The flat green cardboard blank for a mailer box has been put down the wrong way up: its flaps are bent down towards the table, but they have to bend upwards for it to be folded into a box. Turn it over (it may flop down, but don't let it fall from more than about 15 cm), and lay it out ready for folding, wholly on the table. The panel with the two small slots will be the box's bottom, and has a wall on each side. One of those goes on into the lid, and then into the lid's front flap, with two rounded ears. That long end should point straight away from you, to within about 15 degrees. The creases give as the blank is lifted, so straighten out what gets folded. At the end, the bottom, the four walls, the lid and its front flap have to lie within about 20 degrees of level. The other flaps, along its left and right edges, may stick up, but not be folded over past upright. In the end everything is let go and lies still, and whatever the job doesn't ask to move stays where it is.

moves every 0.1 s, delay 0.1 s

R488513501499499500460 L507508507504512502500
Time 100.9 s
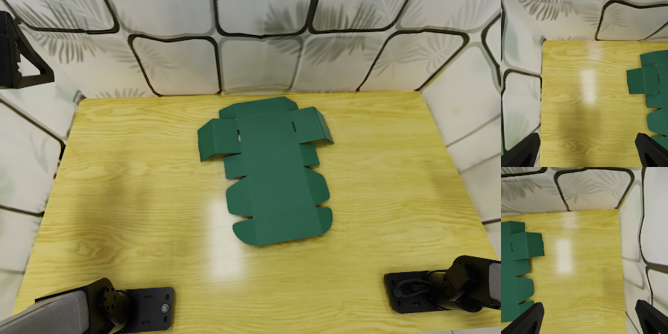C564 R603554317496587548600502504092 L427553306499587549600498506092

R475527503499498500460 L514516515508523504500
R465536504499497499460 L521520521513533505500
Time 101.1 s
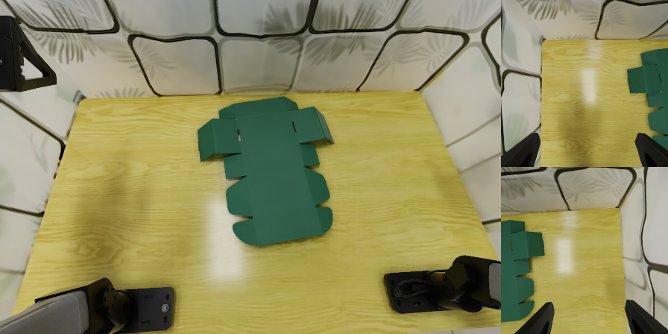C564 R599559317494589545600504507053 L427557306501588547600499500092

R462530506502499498460 L527513526519539506500
R464523509505501498460 L530507528524542507500
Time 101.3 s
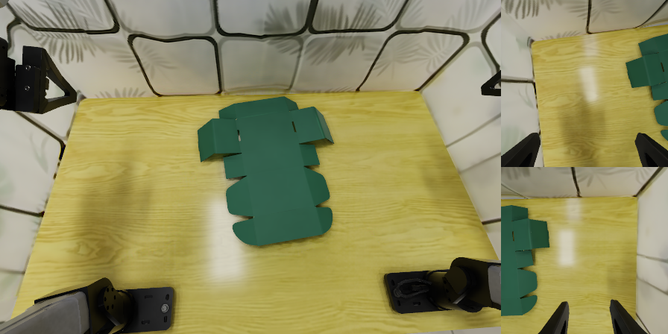C564 R593566316492591541599504511032 L429562307505588548599500488092

R465521511505503498477 L532504527527543508500
R466523512505503499500 L532505525528543508500
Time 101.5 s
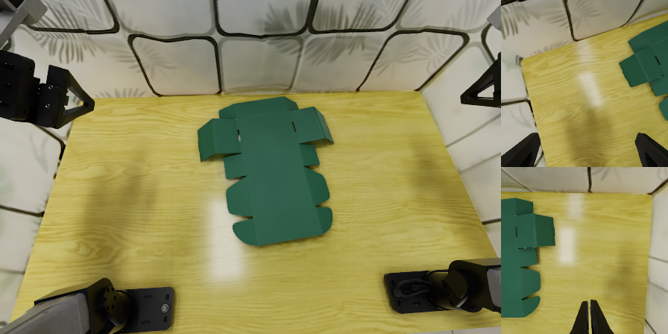C564 R585572317492591540599502515000 L433567311514583553594506466092

R465524512504503499500 L533505524529543508500
R466529512504503499500 L534505522530543509500
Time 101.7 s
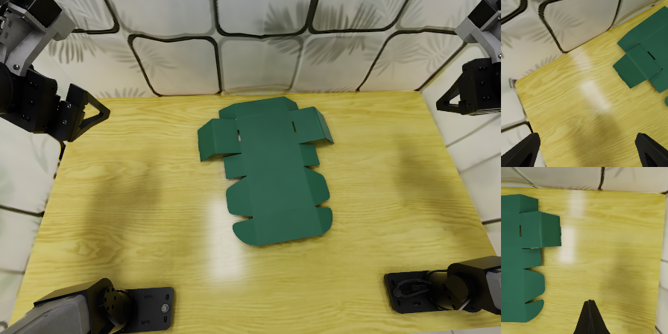C564 R580576317492591540599502516000 L436571312520580556588510454092

R466532513503503499500 L535504520532543509500
R468538514502503499500 L536504517533542509500
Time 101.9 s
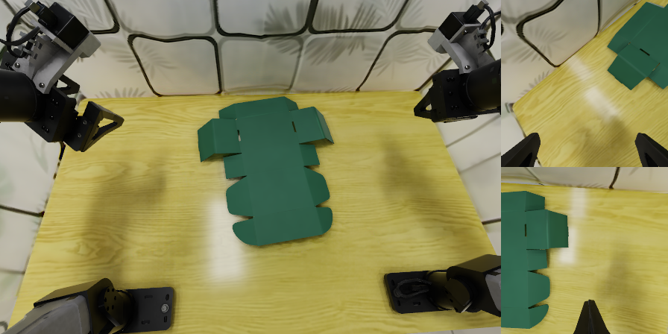C564 R573581317491591540598502518000 L440575314528576559577518439092

R469539514502503499500 L537503514534541509500
R470540514503503499500 L538504511535540509500
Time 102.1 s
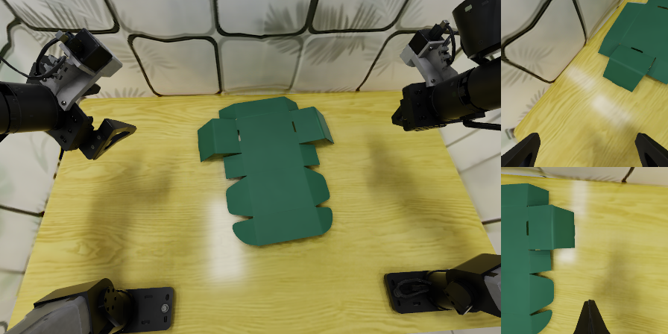C564 R566590318492592538598501519000 L445581316539570561561531427092

R471541513503503500500 L539504509536540509500
R472542513503503500500 L539505506538539509500
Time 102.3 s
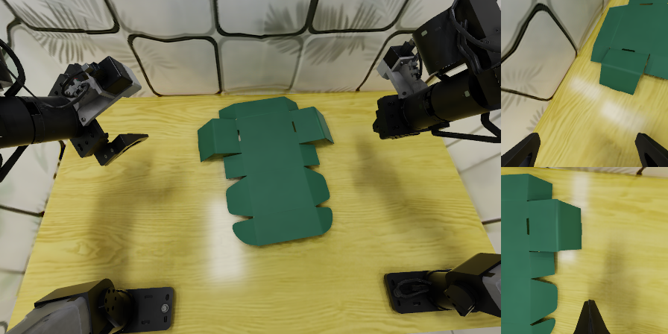C564 R563595319492593537598500520000 L448585316545566561549539422092

R473543513503503500500 L539504504539538509500
R476539513504502500500 L539506502539537508500
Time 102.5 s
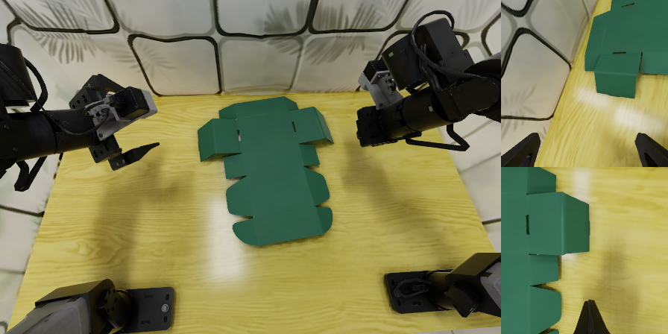C564 R558603319492593536598500520000 L453589316552560561534551421092

R479535512504502500500 L540506500540537508500
R485525511505502500500 L540509498540536507500
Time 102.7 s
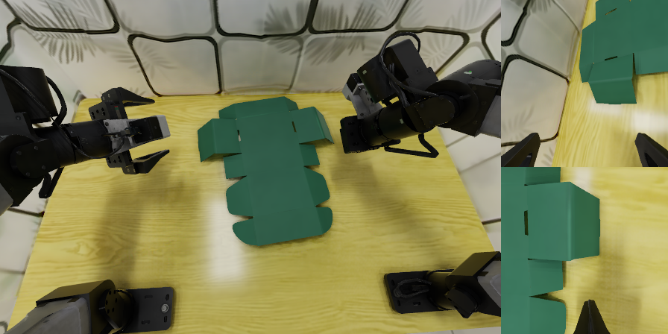C564 R554612320492593535598500521000 L460594316562552559515567427092

R488519510504502500500 L540512495540535507500
R493511508504503500500 L540512493541534506500
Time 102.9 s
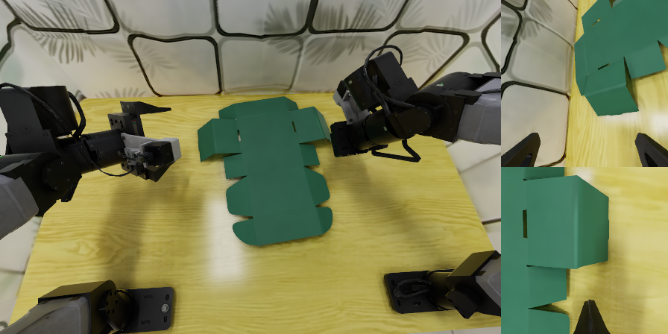C564 R552615321492593536598500521000 L464598315567548557504574433092

R497506506503503500500 L540511492542533506500
R500503503502502499500 L537507491541530504500
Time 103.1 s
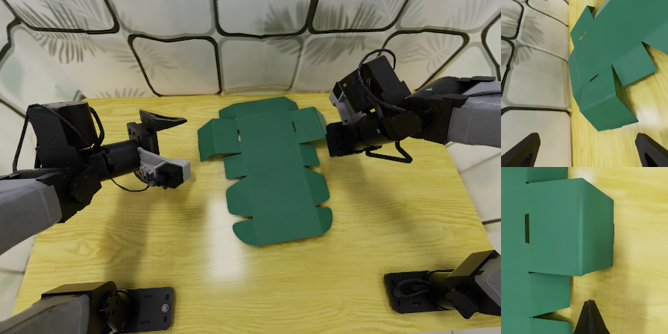C564 R550616322491592538598501521000 L471605313576541551489585448092

R501503501 L533503491539527503500
R502503500 L526497493534522501500
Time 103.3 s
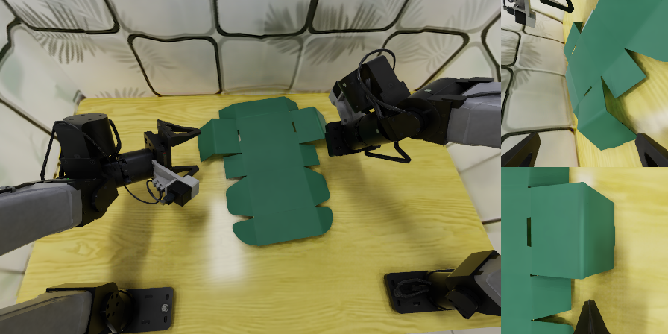C564 R550616322490592538598501521000 L475610311581536547481591462092

R502503500 L522493494530518500500
R502504499 L515489496522513499500
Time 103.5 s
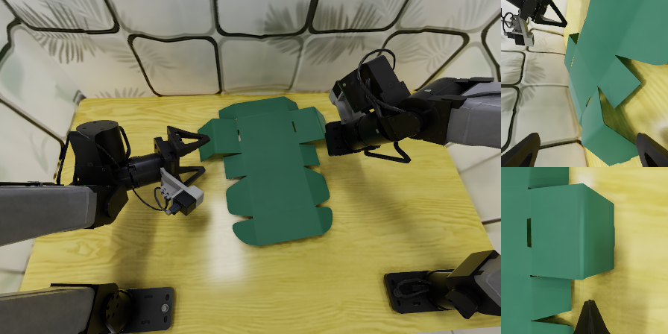C564 R550616322491592539598501521000 L478611310583533545478594473092

R502503499 L511488496515509499500
R501502499 L507489496510507499500
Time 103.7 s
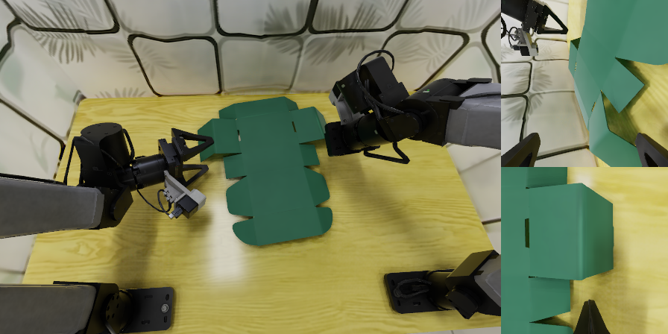C564 R550616322492592539598500520000 L479610311585530544476595482092

L506492495506506498500
L506494494504506498500
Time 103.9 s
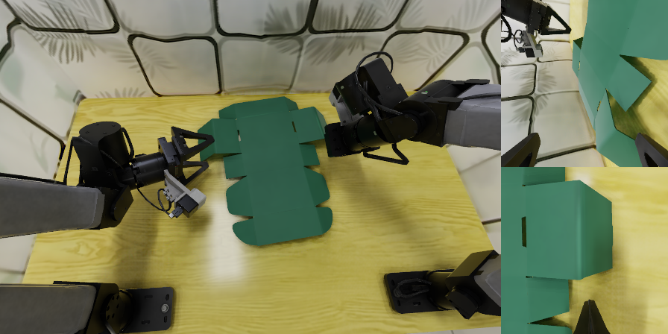C564 R551617322493592539598500520000 L479609311585528545475596486092

L506495493502506498500
L505498494501504499500
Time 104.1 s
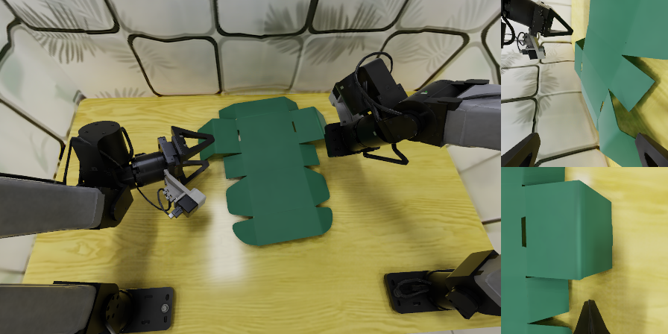C564 R551617322493592539598499519000 L480608311586527544476596489092

L503499496500503499500
L502500497
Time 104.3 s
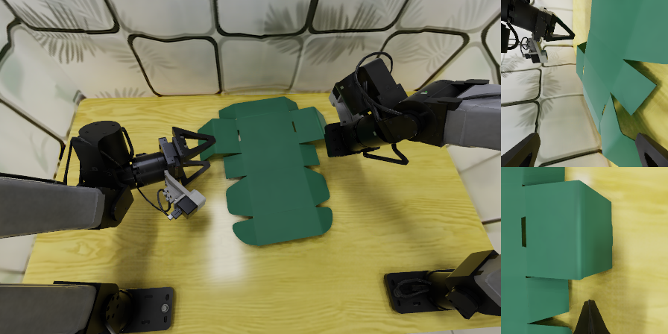C564 R551617322493592539598499519000 L481608310587526542476597490092

hold
hold
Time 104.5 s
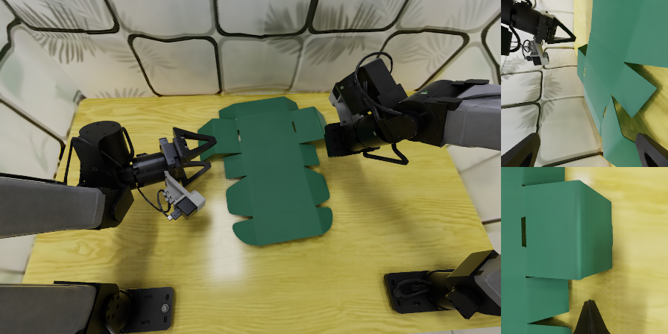C564 R551617322493592539598499519000 L481608309588525541477597491092

hold
hold
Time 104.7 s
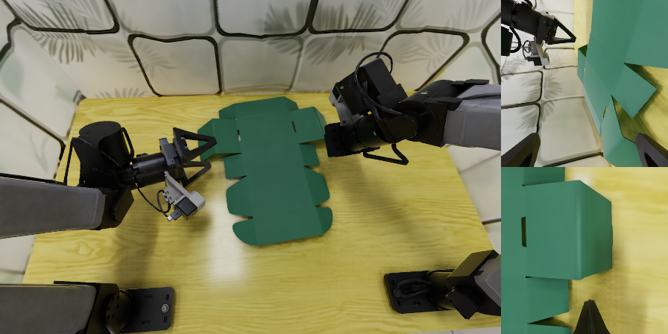C564 R551617322493592539598499519000 L481608309588525541477597491092

R500508496500501500500 L502507503501501500500
R499517492500502500500 L504513506502502500500
R496524492 L506518507
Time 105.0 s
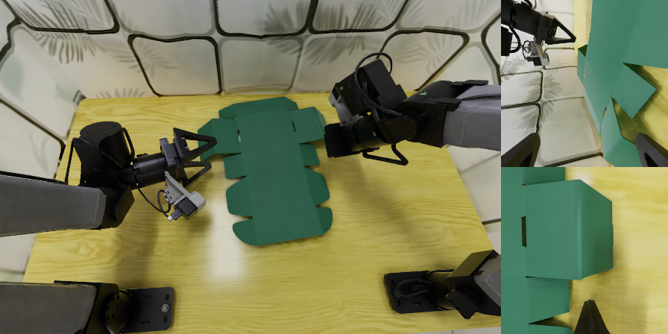C564 R550618321493592539598499519000 L481609309588525540477597490092

R493527496 L507515508503501500500
R491520502502502501500 L507509511504500500500
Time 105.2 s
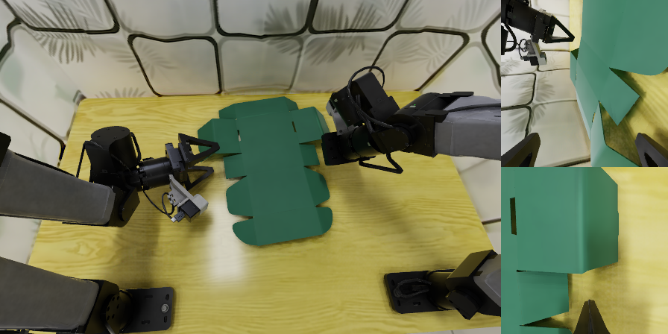C564 R550624319494593537598498519000 L483615309589527538476596488092

R491513504503502502500 L506506514503498500500
R493507505503502502500 L509503513501498500500
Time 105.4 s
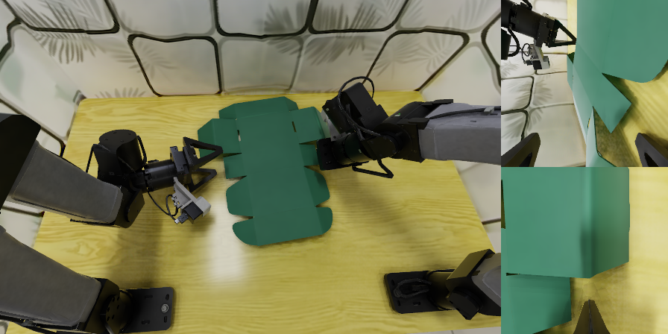C564 R549626318494593536598498519000 L484616309589526537476596489092

R495504504503502501500 L512502513500498500500
R498503503 L517504510497500500500
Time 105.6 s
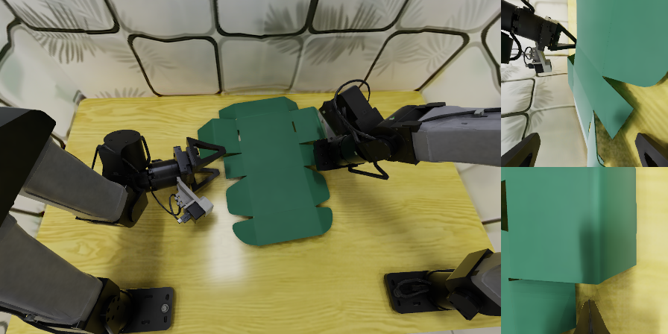C564 R547627319494592538598499518000 L486616309590525535477597491092

R500502502 L519505509495501500500
R502501501 L522505507494504501500
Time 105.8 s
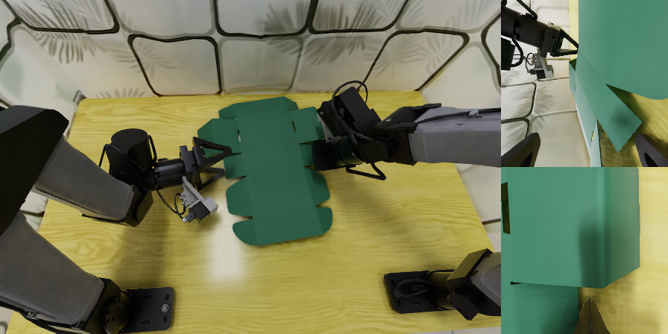C564 R547628319494592538598499518000 L490616309592524532477597492092

R502501501 L525504505494505501500
R502501500 L525503504494506501500
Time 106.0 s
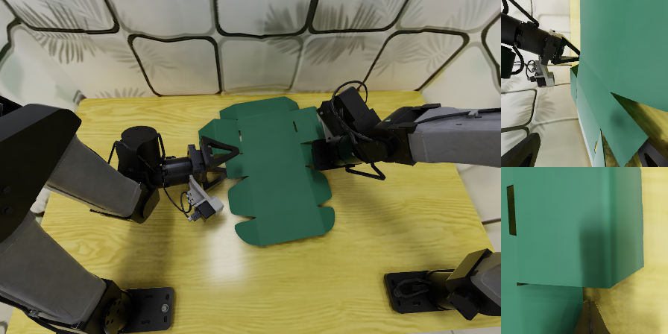C564 R547628319494592539598499518000 L493616309593524528477597493092

L523504503493506501500
L519504504493504501500
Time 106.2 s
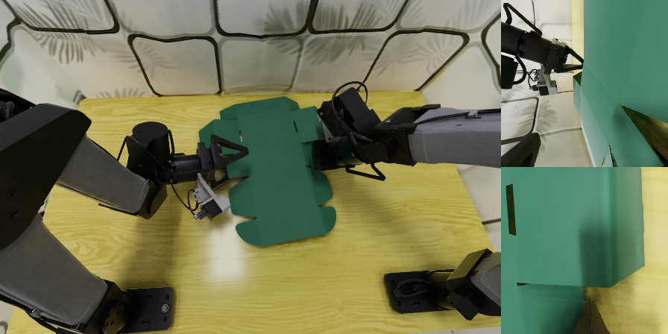C564 R547628319494592539598499517000 L498615309594524523477597495092

L515504504493504501500
L510504504493502501493
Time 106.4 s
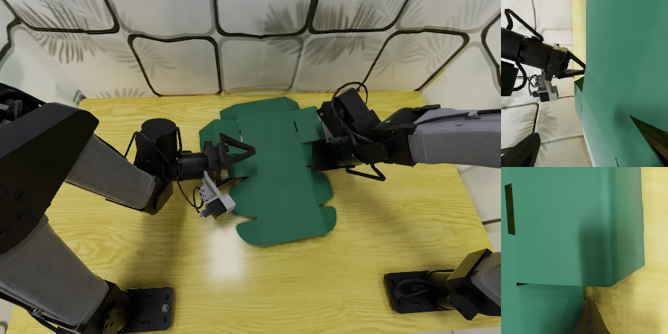C564 R547628319494592539599499517000 L501615309595524520477597496092

L507503505494501501493
L504502504495500500473
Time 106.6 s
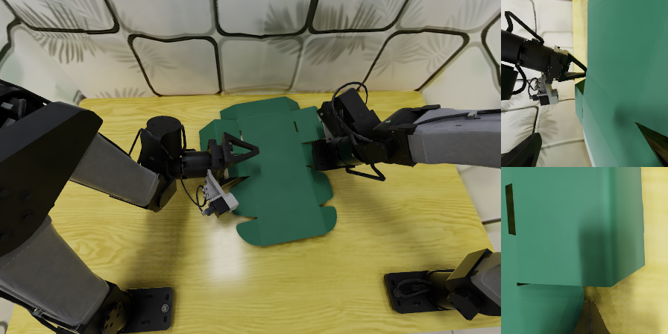C564 R547628319494592539599499517000 L503615309595524518476597495086

L504500504496500500477
R504497501 L503497505497500500466
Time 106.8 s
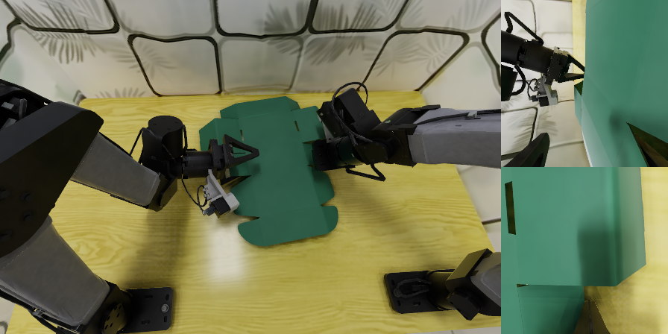C564 R547628319495592539599499517000 L503615309595524518476597495063

R508495502 L503494505498500499477
R517485503 L503491506498500499468
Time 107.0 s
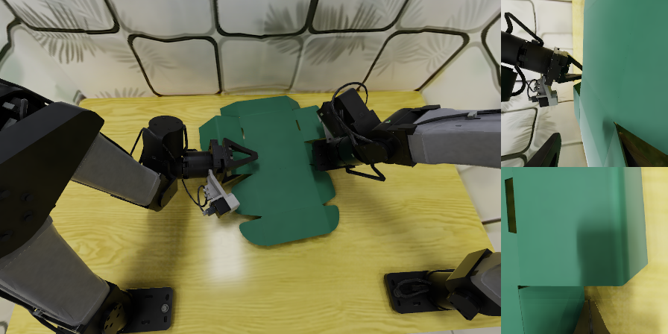C564 R547628319495592539599498517000 L503615309595524517476597495047

R526474505 L503488506499500498479
R531462505 L503486506500500498477
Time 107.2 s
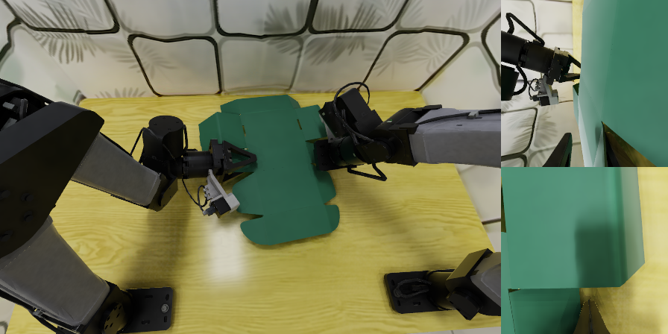C564 R551627321496592540599498515000 L503615309596524517476597495021

R531457502499497501500 L503484506500500497487
R527458498498495501500 L503483506501500497494
